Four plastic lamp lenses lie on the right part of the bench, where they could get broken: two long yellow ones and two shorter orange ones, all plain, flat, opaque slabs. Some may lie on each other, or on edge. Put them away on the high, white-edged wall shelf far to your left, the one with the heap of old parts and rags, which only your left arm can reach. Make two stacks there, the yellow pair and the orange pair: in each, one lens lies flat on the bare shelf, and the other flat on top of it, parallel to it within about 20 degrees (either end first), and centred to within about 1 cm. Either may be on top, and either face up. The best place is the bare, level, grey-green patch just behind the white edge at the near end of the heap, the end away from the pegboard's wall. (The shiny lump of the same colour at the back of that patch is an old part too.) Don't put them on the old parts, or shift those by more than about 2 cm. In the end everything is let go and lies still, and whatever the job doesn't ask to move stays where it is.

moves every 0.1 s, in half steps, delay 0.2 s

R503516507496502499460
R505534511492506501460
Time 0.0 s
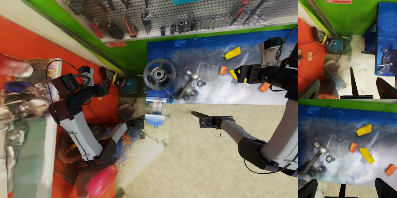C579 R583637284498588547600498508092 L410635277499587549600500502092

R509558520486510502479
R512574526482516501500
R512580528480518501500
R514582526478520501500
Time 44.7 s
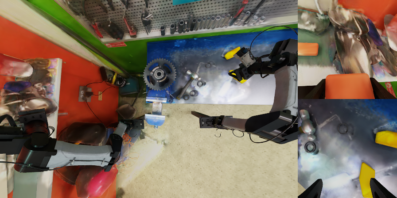C579 R593679295471592527578506562076 L355591232416548525513473595070

R548546491489506490500 L480514455474490496490
R544542492491506491500 L482516457477490495490
R542540492491506493500 L484516457477490493490
R535538493491506495500 L487512462479492493490
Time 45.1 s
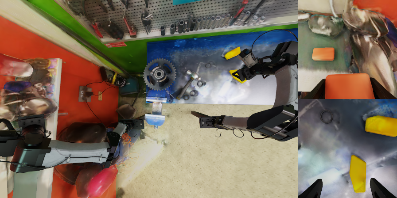C579 R602686295480595526582501557076 L350594225416552514506485599070

R531534492493504495500 L490508468482494496490
R527532492492504497500 L492506473484494498490
R523530491492504497500 L493508475486494498490
R523530493492504499500 L493508475486494496490
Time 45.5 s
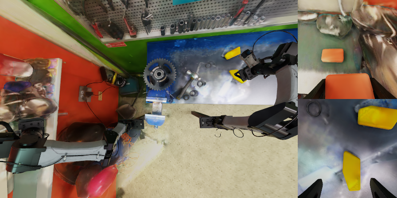C579 R606689295485596525584499555076 L347596220417555507503491600070

R523530491492504499500 L491510475486492496490
R521528493494504499500 L491512477486494496490
R517522492494502499500 L495508481488494496490
R511520491494502501500 L498508484490496497490
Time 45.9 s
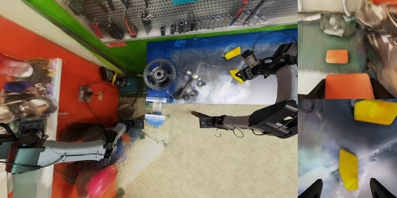C579 R609691295488596524584497553076 L346597218417556504501495600070

R509518491494502501500 L498508488492496497490
R509518493493502503500 L498506488492496497490
R507518493493500503500 L499506490492496497490
R507514495 L499506490492496497490
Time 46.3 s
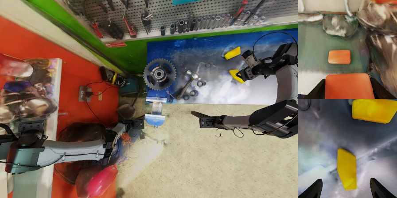C579 R609691295489596524585497553076 L346597217417556503501496600070

R503506496 L499506492494496497490
L501502494
hold
hold
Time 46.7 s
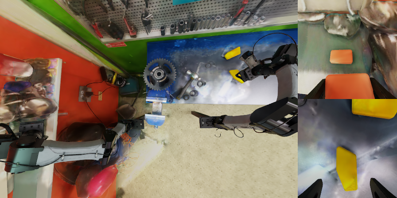C579 R610694295488597522585499553076 L346598216418557500499498600070

hold
hold
hold
R499514506 L472504496500506500490
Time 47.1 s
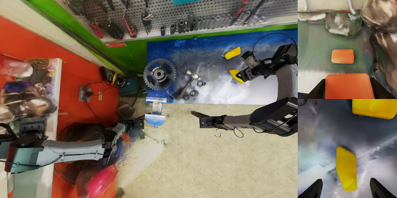C579 R610694295488597522585499553077 L346598215418557499498500600070

R497528510 L443508490500508500490
R493528505 L446510494502510500490
R488532500 L447514503502516498490
R487530504 L453508503504516501490
R489530505500502500500 L451510503504516501490
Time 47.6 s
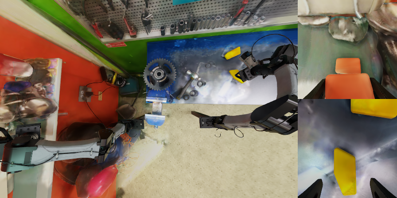C579 R611697295488597522585498553077 L338599212418558497497501600070

R488526502 L458508508504516501490
R486526502 L472508510504514501490
R485528504 L482506510504510503490
R483530504 L484508510504508503490
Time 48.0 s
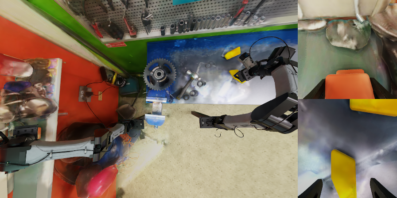C579 R611700296488597523585498553077 L331601210419559500501501600070

R483528504 L487516508504506501490
R485520504 L491518507505506497490
R485518504 L497518506505506497490
R485518504 L499518506504504499490
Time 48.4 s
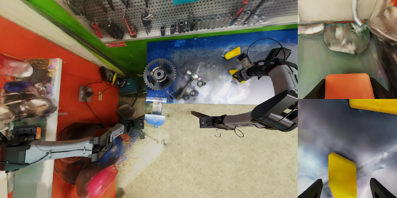C579 R611704296488597523585498552077 L329601211418557502503501600070

R483522504 L499522508504504499490
R484520502 L503516507
R484514500 L507506507504504501490
R486510500 L509500507504504503490
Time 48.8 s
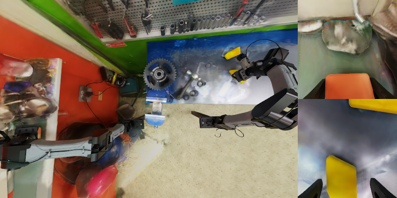C579 R611706297489597523585498552077 L328604211419558502503501600070

R488508502 L507500507504504503490
R488506502 L507502507504504501490
R488506502 L505502507504504501490
R490506501 L505502507
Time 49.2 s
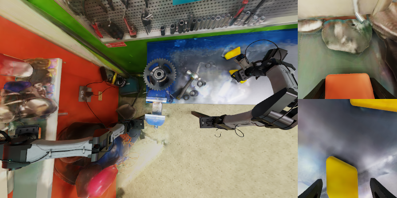C579 R610707297488597523585498552077 L328604211419558502503501600070

R494504499 L503500505
hold
hold
hold
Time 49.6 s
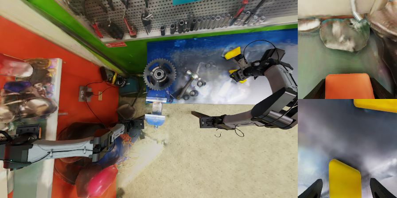C579 R609708297488597522585498552077 L329604212418558504505500600070

hold
R495500503
R493498509
R495498507500500500460 L498500500500500500514
R499498506500500500460 L498500500500500500512
